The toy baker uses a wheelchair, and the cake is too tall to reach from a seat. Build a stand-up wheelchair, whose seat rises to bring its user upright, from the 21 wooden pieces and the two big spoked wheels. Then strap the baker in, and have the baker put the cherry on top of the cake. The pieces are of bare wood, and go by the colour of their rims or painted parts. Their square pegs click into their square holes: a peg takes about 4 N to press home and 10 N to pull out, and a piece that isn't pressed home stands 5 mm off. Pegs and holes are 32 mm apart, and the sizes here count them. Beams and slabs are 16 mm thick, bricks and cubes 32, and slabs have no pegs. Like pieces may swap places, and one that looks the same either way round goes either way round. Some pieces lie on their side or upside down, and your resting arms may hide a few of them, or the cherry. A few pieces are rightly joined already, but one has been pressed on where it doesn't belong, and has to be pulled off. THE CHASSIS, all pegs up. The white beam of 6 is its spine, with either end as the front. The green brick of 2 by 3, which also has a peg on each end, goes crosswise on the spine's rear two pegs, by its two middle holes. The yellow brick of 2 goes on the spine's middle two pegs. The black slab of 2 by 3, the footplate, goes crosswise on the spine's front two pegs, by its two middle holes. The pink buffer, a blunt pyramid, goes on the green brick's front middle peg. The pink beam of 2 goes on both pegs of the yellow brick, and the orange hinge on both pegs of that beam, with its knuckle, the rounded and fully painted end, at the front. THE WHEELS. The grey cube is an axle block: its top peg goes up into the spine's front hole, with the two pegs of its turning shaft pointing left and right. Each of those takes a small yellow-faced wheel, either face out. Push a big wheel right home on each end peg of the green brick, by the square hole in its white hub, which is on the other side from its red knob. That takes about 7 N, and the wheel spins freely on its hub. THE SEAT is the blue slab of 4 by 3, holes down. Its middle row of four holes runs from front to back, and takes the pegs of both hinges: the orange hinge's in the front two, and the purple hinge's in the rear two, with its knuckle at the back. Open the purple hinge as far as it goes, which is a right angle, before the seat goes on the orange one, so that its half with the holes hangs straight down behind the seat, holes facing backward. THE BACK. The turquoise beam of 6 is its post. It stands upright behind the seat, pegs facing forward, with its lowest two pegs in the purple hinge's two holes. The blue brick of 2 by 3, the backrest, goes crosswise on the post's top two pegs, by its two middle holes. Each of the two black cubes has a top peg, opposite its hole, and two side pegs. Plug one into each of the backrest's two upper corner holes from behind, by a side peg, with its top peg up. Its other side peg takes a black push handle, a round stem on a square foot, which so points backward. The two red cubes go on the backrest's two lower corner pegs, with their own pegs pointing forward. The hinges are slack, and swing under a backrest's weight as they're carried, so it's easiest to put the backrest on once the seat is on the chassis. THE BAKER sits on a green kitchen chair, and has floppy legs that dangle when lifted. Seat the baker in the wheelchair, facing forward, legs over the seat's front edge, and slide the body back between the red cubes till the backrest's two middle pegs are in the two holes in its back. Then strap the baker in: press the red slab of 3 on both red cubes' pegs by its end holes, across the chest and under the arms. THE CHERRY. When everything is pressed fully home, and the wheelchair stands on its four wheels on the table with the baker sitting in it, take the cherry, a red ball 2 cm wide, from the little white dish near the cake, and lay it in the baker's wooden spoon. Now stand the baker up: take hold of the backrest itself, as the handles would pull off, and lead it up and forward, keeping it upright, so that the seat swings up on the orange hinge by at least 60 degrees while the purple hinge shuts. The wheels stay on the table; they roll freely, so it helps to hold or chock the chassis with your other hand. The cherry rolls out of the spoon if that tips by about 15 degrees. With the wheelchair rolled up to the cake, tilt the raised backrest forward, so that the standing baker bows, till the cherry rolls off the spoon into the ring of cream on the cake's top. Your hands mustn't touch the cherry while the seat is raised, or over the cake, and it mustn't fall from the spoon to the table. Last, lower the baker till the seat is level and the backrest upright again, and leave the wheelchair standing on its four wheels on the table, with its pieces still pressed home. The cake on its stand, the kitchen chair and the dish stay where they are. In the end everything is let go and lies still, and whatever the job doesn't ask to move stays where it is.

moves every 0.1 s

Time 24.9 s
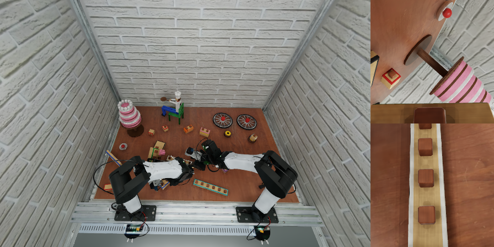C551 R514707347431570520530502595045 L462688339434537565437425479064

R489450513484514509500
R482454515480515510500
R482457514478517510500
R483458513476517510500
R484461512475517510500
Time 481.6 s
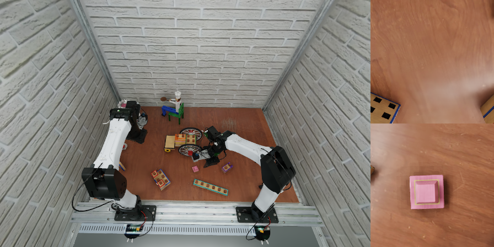C551 R532702341460591487469500595053 L445668357495598517597509476044

R494489496499498504500 L469509490503470501500
R496492497499499503500 L470510489503470501500
R497493497499499503500 L470511488502470501500
R496493497499499503500 L471511488502470501496
R496493498499499503500 L471511488503470501500
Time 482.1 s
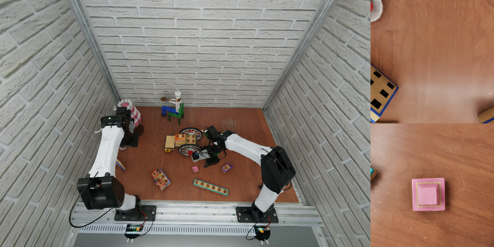C551 R532702341460591486469501595053 L436671351492598517599507510042

R496493498500499503500 L472512486503470502500
R496494498500499503500 L472512485503470502500
R496494497500499503500 L473512485503470502500
R497494498500499503500 L472512485503470502500
R497494498500499503500 L473513484503470502500
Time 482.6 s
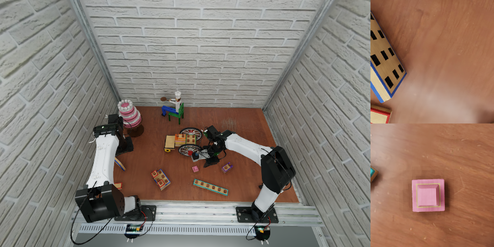C551 R531701341460591486468500595053 L429674345488598517592504539041

R497494498500499503500 L475513484503472502500
R497494498499499503500 L480510489502478502500
R497494498499500503500 L482509491501481502500
R497495498 L483508492501482502500
R498495499 L484510491500483502500
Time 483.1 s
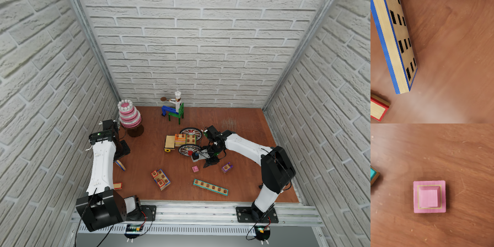C551 R531701341459590486468501595053 L423677339485597518578501562041

R498495499 L485509491500485503500
R498495499 L487507494500488503500
R498495499 L487507493499489503500
R498495499 L486507493499488503500
R498495499 L486508491499488503500
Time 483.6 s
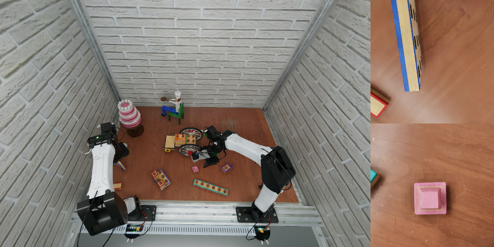C551 R531701340459590485468501595053 L422679337484597518571499571041

R499496500 L486507492499489503500
R499496500 L488505494499491504500
R500497501 L489504497498493504500
R500498501 L490505497498495503500
L491505497497496503500
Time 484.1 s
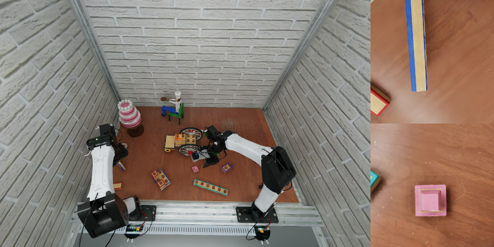C551 R531700340458589485468501595053 L421679336483597518567498574041

L491505497497496503500
L491505497497496503500
L491505497497496503500
L491505497497496503500
L491505497497496503500
L492505498498497503500
L495504499498498502500
L497503500
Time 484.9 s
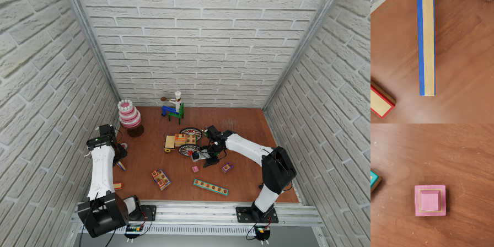C551 R530700340458589485468500595053 L419680335480597516565501576041

L498502500
L498502500
L499502500
L499502500
L499502500
L499502500
L499502500
L499502500
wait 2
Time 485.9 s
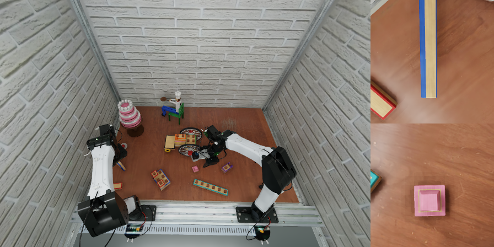C551 R530700340458589485468500595053 L418680335480597515564501577041

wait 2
R492511496
R485520493
R481527491
R486527491
R490529495
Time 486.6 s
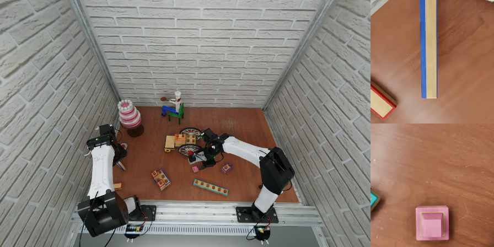C551 R525702338456589486467499595053 L418680335480597515564501577041

R493530497
R494532496
R497528496499499497500
R498526496499499497500
R498525497499500497500
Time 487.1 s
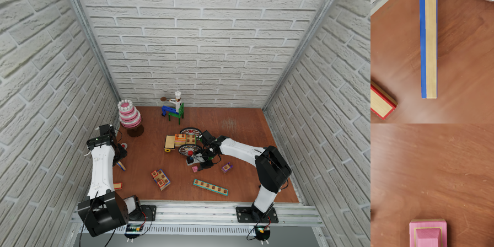C551 R523706338455588487468498595053 L418680335480597515564501577041

R498526495499500497500
R499527494498500496500
R499527495498500496500
R499526496499499496500
R501524496499499496500
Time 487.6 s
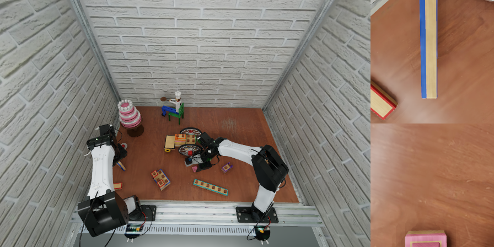C551 R521709338455588486468498595053 L418680335480597515564501577041

R502521495499499496500
R503520495499500496500
R504520495499500496500
R504519495498500496500
R504519495499500496500
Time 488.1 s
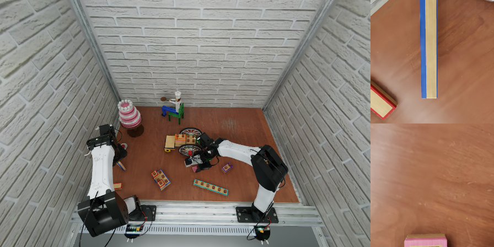C551 R521710337454588487468498595053 L418680335480597515564501577041

R504518496499499496500
R504518496499499496500
R504518495499499496500
R504518495499499496500
R504518496499499496500
R504518495499499496500
R504518495499499496500
R504518495499499495500
R504518495499499495500
R504518495498499495500
R505518496498499496500
R505518496498500496500
R504517496499500496500
R505517496498500496500
R505517496498499496500
R505517496499499496500
R505517496499499496500
R505517496498499496500
R505517496499499496500
R505517496499499496500
R505517496498499496500
R505517496498499496500
R505517496499499496500
R505517496498500496500
R505517496498500496500
R505520495498499495500
R506523494498499494500
R507526494498499494500
R508528493498499493500
R508528493498499493500
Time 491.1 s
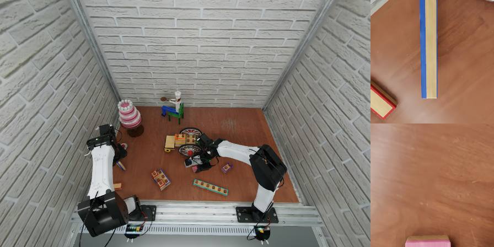C551 R521712337456589486468499595053 L418680335480597515564501577041

R507525494498499494500
R506522494499499495500
R505520494499499495500
R505520495499499495500
R505519495499499495500
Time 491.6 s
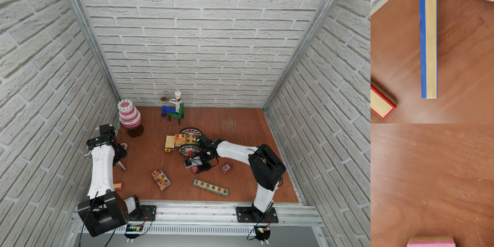C551 R521713337457589486468500595053 L418680335480597515564501577041

R505519495499499495500
R505519495499499495500
R505519495499499495500
R505518495499499495500
R505518495499499495500
R505516495499499496500
R504513496499499497500
R504513497499499497500
R504512497499499497500
R504512497
R503512497
R503511497
R504511497
R503511497
R503511497
R504511497
R503511497
R503511497
R503511497
R503511497
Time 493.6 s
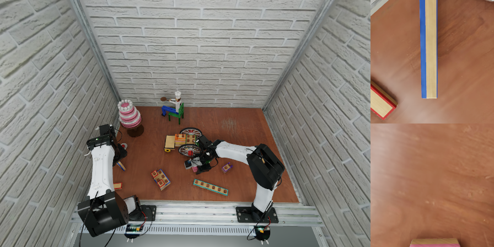C551 R522715336459590485468501595053 L418680335480597515564501577041

R503511497
R503510497
R503507498
R503507497
R503507497
R503507497
R503507497
R503506497
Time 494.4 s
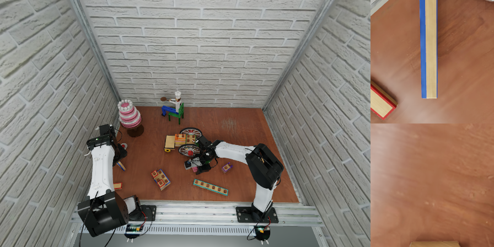C551 R522716336459590485468501595053 L418680335480597515564501577041

R504504497
R504501497499500500500
R504500497
R504499497
R504499498
R504499498
R504499498
R504499498
R504499498
R504499498
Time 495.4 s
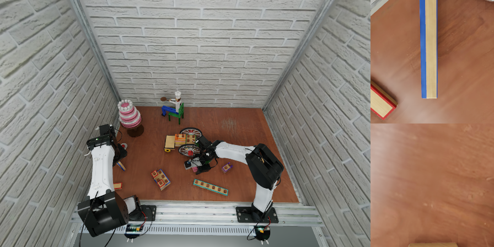C551 R522716336458590485467500595053 L418680335480597515564501577041

R503499497
R503499498
R503499498
R503499498
R502496498
R502494498
R503493498
R503493498
R503493498
R502493499
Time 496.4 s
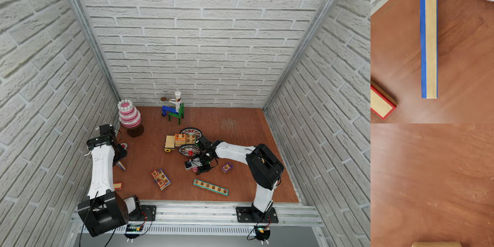C551 R522716336459590485467501594053 L418680335480597515564501577041

R502493499
R502493499
R502493499
R502493499
R502493499
R501493500
R498493502
R497494504
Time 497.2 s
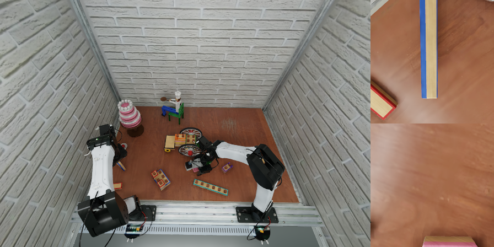C551 R523716334461590483467504594053 L418680335480597515564501577041

R496494505502500502500
R495494506503500503500
R495494506503500503500
R494494506503500503500
R494494506503500503500
R494494506503500503500
R495494506503500503500
R495494506503500503500
R495495506503500503500
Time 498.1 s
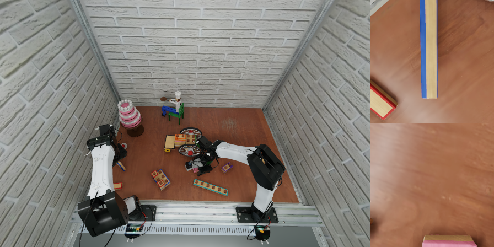C551 R523716334461590482467504594053 L418680335480597515564501577041

R495496505502500502500
R495496505502500502500
R495496505502500502500
R495496505502500502500
R495496506502500502500
R495496505502500502500
R495496505502500502500
R495496505502500502500
R495496506502500502500
R495496506502500502500
R496497504
R497498503
R497498503
R497498503
R496498505
R495498507
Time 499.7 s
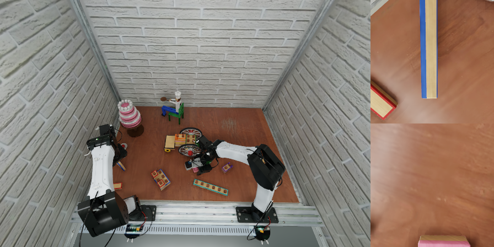C551 R523715335460590483467503594053 L418680335480597515564501577041

R495498507501500502460
R497500505501500501460
R499503503500500500465
R499503503500500500470
R499503502500500500470
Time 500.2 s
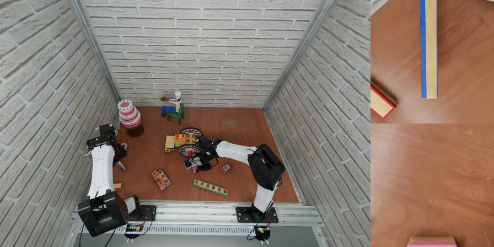C551 R522714336459590484467501594030 L418680335480597515564501577041

R499503503500500500470
R499503503
R499503502
R499503502
R499503503
R499503503
R499503503
R499503503
R499503503
R499503502
R500504501
R500504500
R500504500
R500504499
R500505499
R501505499
R501505499
R501505499
R501505499
R501505499
R501505499
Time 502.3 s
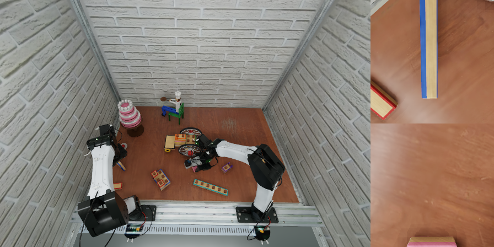C551 R522714336459590485467501594030 L418680335480597515564501577041

R501504499
R500502499
R500502499
R500502499
R500502499
R500490499
R500477500
R500457504502500497490
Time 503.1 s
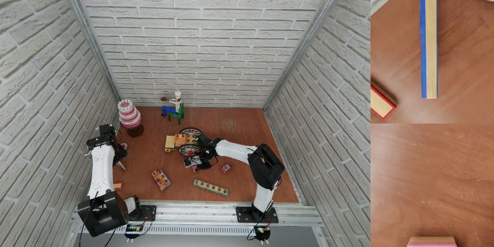C551 R521711337459590485467501594030 L418680335480597515564501577041

R501442507504501494490
R502430512507502490490
R504425513508504487490
R503428513506507488490
R504436512503511488490
